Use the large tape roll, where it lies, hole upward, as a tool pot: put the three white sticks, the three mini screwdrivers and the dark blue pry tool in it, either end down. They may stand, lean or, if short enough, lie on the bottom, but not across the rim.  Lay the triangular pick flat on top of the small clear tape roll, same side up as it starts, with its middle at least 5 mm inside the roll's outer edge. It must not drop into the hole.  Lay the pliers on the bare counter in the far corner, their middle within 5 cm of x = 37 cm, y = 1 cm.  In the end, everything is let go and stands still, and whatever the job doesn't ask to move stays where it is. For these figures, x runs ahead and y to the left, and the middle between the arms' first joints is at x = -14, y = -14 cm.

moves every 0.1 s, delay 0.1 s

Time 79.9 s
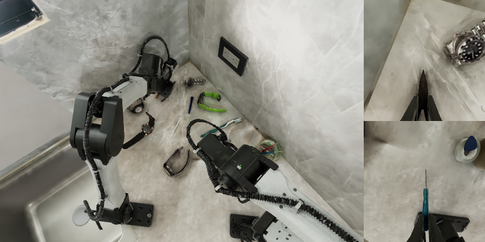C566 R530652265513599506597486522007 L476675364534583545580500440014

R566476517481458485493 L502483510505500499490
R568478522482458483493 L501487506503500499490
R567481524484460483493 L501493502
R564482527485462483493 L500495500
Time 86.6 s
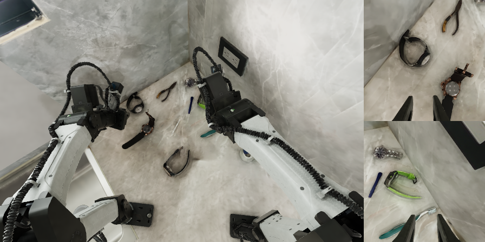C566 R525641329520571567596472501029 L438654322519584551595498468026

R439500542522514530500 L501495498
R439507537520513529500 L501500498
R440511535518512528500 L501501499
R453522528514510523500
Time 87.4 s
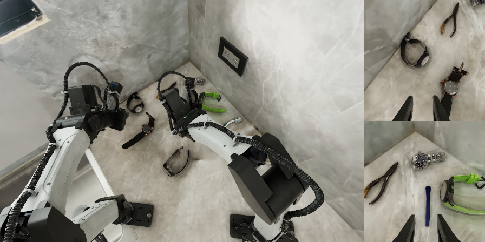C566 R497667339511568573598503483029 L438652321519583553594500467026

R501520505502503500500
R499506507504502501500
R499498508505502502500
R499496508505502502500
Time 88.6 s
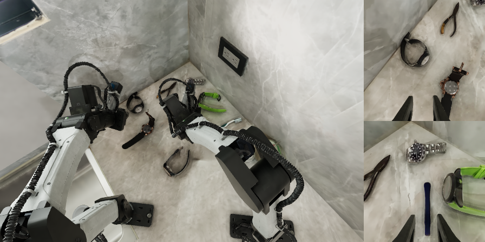C566 R498674340513567573598503480029 L438652321519583553594500467026

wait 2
R501505498498500499500
R501509498497500498500
R500513497496500497500
R500514497495500497500
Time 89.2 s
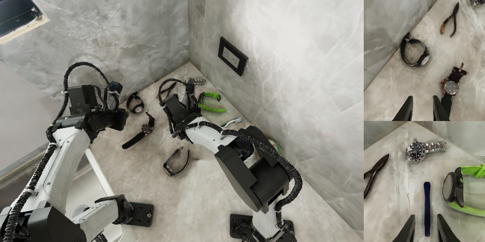C566 R498674340513567573598503480029 L438652321519583553594500467026

R499511498496500498500
R499507498497500498500
R498504499
R498503499
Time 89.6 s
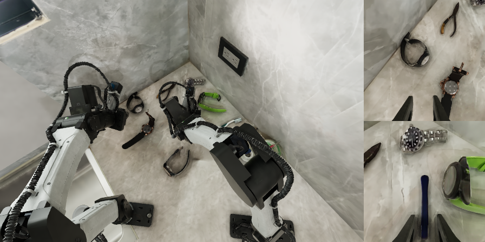C566 R498679339515569571598499480029 L438652321519583553594500467026

R499505499497500499500
R499506498497500499500
R499506498497500499500
R499506499497500499500
R499506499497500499500
R499506498497500499500
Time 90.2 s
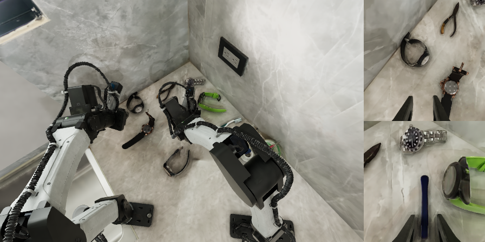C566 R498679340515569571598499480029 L438652321519583553594500467026

R499506497496499499500
R500506496496499499500
R500506496496499499500
R500506495496499499500
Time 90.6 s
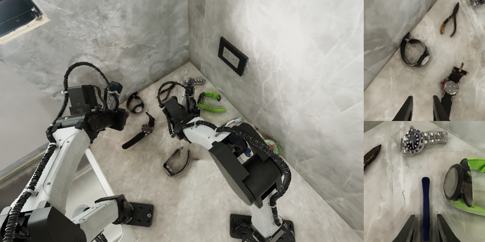C566 R498679340516568571598499479029 L438652321519583553594500467026

R500506496497499499500
R500505496497499499500
R500505496497499499500
R500505496497499499477
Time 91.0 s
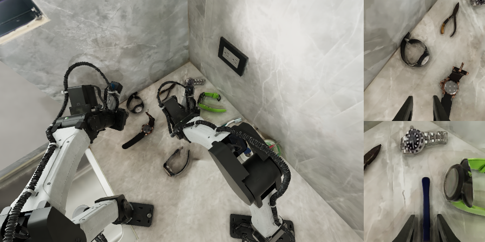C566 R498679340516569571598499479029 L438652321519583553594500467026

R500505496498499500477
R502505496498499499490
R503505497
R503505497
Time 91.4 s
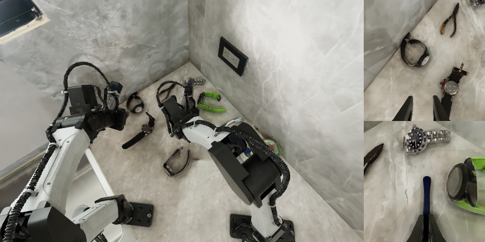C566 R497679340515569571598499480008 L438652321519583553594500467026

R503505497
R503505497
R503505497
R504497495498500499492
R504489494498500499492
R504468495501500501493
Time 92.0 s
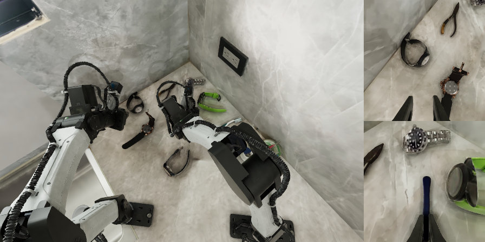C566 R497679340515569571598499480007 L438652321519583553594500467026

R503447496504500503493
R510425488503500502493 L506501493496500501500
R515404483504500502493 L512502486492499501500
R524395475505500501493 L527502475485500504500
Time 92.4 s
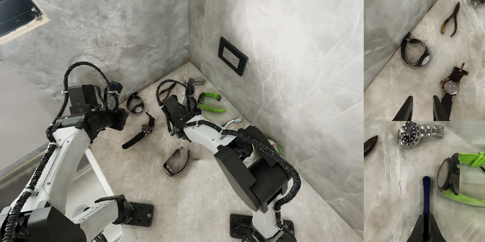C566 R500675335517574565598494481007 L438652321518583552594500467026

R532396468504499499493 L539503465480500506500
R546412464500496494493 L553506467477501508500
R558428462496493488493 L558511471475500510500
R565441460493489484493 L559519487474499511500
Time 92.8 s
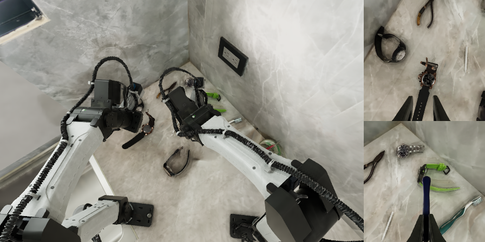C566 R507653326517575564598492483007 L451651316517590540592500460026

R570449457491488482493 L557523499474498512500
R569457451489485481493 L550528511478497511500
R567464446488483481493 L545530516482497509500
R564470442486481481493 L530535511487497507500
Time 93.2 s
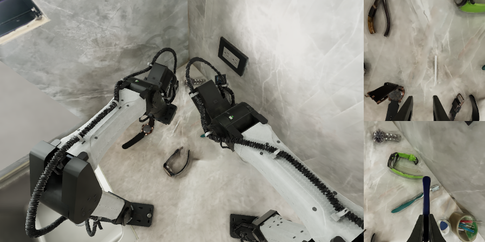C566 R529637312524580555596474496007 L478658320510598516589498453026

R562473439486479482493 L518538505490497506500
R557477438485477482493 L504532495492497505500
R554481436484475483493 L500524493494498504500
R546488443482471484493 L499513494497498503500
